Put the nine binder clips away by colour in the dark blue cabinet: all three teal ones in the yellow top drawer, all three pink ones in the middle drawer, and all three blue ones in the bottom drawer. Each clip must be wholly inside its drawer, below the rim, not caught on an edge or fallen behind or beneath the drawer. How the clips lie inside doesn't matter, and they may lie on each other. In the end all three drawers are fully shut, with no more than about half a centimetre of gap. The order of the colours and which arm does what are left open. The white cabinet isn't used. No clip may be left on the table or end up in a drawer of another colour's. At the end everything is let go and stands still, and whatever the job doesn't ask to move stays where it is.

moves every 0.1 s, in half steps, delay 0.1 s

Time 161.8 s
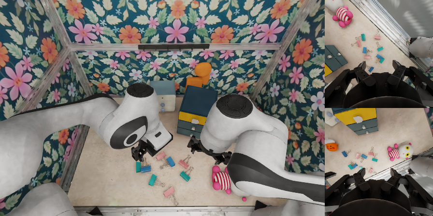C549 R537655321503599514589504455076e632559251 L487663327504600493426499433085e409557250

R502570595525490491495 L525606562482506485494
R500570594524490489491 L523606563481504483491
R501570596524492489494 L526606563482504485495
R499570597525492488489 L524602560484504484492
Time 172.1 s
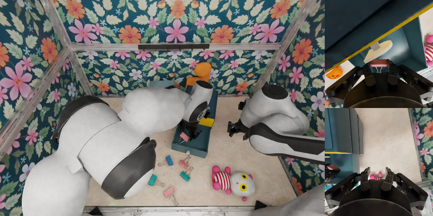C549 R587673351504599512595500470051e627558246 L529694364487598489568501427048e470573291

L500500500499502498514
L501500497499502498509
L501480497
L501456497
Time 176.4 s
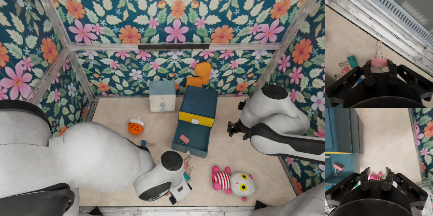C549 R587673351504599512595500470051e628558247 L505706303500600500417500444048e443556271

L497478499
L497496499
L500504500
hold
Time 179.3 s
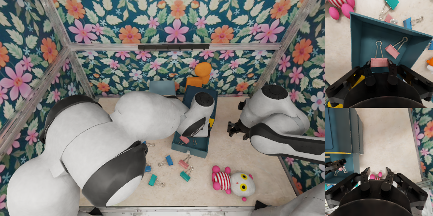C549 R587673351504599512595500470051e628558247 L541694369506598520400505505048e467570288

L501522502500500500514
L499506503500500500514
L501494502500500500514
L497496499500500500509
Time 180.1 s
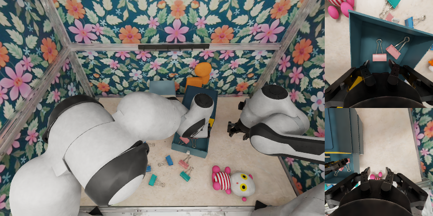C549 R587673351504599512595500470051e628558247 L541688369506598520400506505062e464567286

L473420444499520503500
L455450404500536504500
L448484373499536503500
L448490378503530501500
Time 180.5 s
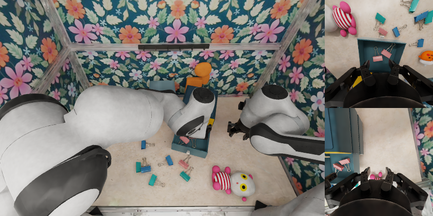C549 R587673351504599512595500470051e628558247 L535675352508598518403504525062e450559278

L452526394504532503500
L458556404503538501500
L475598452501538502500
L489612492503536501500
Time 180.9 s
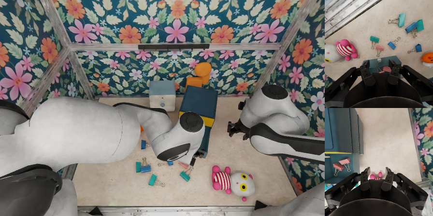C549 R587673351504599512595500470051e628558247 L526686332511598517414501550062e443557274

L504596519503526501505
L505570518500516500505
L505522509500508500500
L503502505
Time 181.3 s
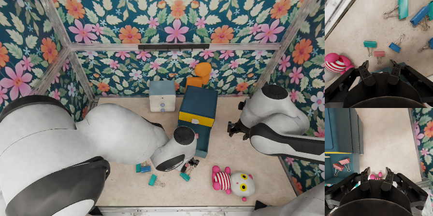C549 R587673351504599512595500470051e628558247 L526701336512598516421500562068e454560279

hold
hold
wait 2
L496522500
L497546502
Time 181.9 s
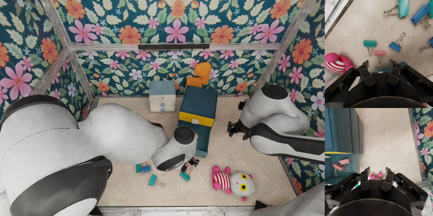C549 R587673351504599512595500470051e628558247 L526702335512598516421499562067e456562280

L497570504499502498500
L502574503
L502556503
L504542503
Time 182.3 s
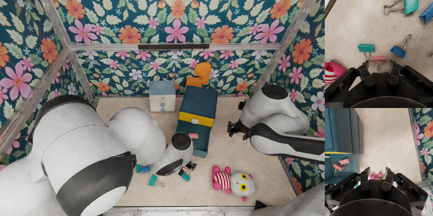C549 R587673351504599512595500470051e628558247 L525716336513598516422500563067e464567284

L505520502502502499460
L502508503500500500460
L501500502500500500460
L501500502500500500460
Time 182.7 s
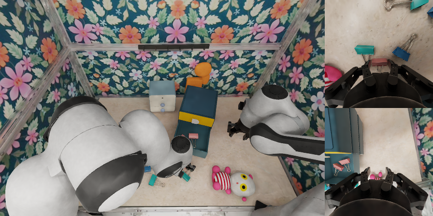C549 R587673351504599512595500470051e628558247 L526718336513598516422500563048e466569286

L500482500500500500460
L500462500500500500460
L502458487500500500460
L504470475
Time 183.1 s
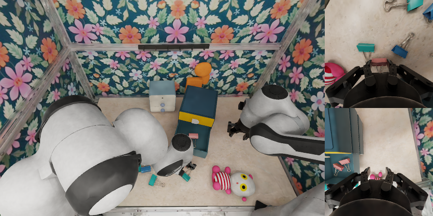C549 R587673351504599512595500470051e628558247 L526712336513598516422500563048e464567284

L508492461
L512498459
L511498462
L511500462
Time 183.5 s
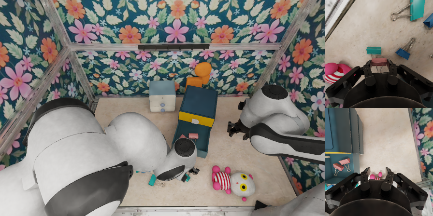C549 R587673351504599512595500470051e628558247 L529711327513598516422500563048e462564279

L508480468
L506462474
L502446483
L499446487
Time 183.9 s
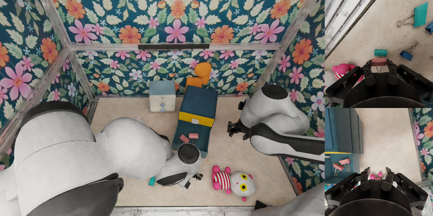C549 R587673351504599512595500470051e628558247 L530705321513598516422500563048e458561275

L501470493
L499490498
L498506501
hold
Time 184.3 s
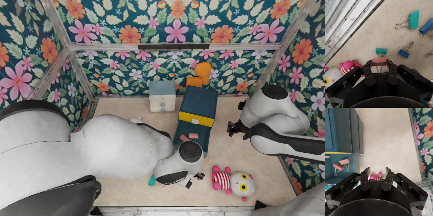C549 R587673351504599512595500470051e628558247 L530701320513598516422500563048e453559274

hold
hold
L500476500498502501490
L500450500497504504490
L498408501494504506490
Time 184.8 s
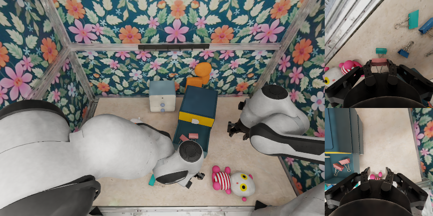C549 R587673351504599512595500470051e628558247 L530697320513598515423500564048e448558273

L498388501492506507490
L503384521490508510490
L510390543488510511490
L526432584488510511490
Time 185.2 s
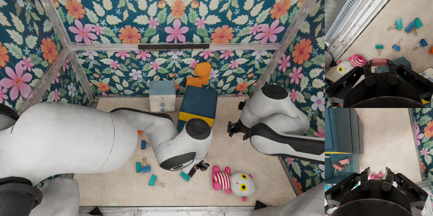C549 R587673351504599512595500470051e628558247 L531673325507599509427499568048e439555272

L534472607488510511490
L538518618490508510490
L543528614490508508490
L528552571493506504490
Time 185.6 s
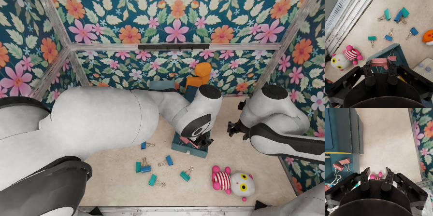C549 R587673351504599512595500470051e628558247 L538673348501600503431499573048e452560277

L515576540494504501490
L507584505
L505572502
L502550499
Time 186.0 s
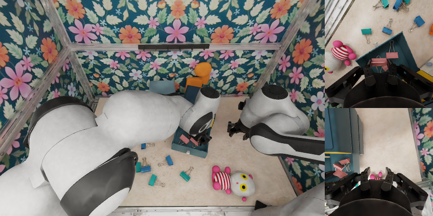C549 R587673351504599512595500470051e628558247 L539689354500600500432499574048e464566283

L503542498
L504524500500500500514
Re511502503 L503508498500500500514
Re511502503 L502496499499500498514
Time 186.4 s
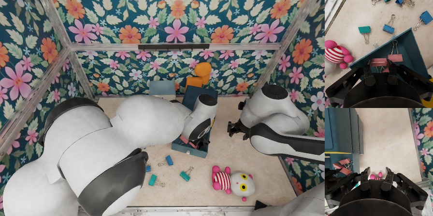C549 R587673351504599512595500470051e629558247 L540694354500600501432499574053e467568284

L500496500497500499509
L499478498
L501456497
L489426492500494500500
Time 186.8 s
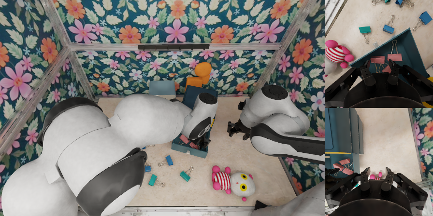C549 R587673351504599512595500470051e630558247 L540690354500600500432501574062e464566283

L471414489501490502500
R471504493 L425446476500474500500
R442508486502500499500 L390484463500458500500
R404518480506500499500 L368516461500454500500
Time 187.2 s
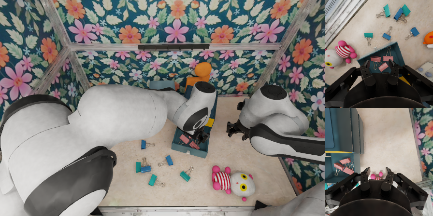C549 R581673349504599512596500471051e628558249 L526679349500600499419500559062e450560279

R392522478508500498500 L380514466502454499500
R383524476506500499500 L383522476502454499495
R382522477505500497500 L382538481503454501495
R380520478508502498500 L387556490502454499489
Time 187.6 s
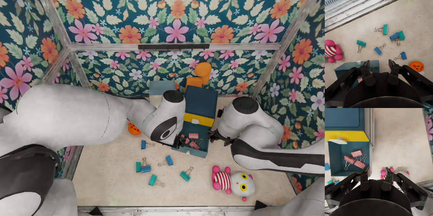C549 R558677344505598517596500471051e620555257 L501684344500600500404500526057e434555275

R382522477508502498500 L394560499502454499494
R386524476508500498500 L403564506500456500488
R393526480505500497500 L410566507500460500494
R428548490 L436556508502470499490
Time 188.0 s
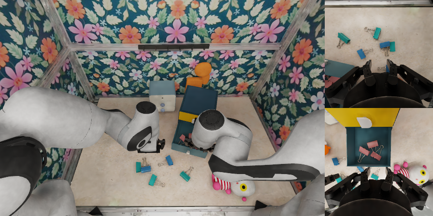C549 R534682338507597522596500471051e606554267 L480697344500600499400500493046e431555276

R461566496504500500500 L453544506502476499494
R491572505 L480518502500488500500
R495562503 L494504501
R497530504 L503496501
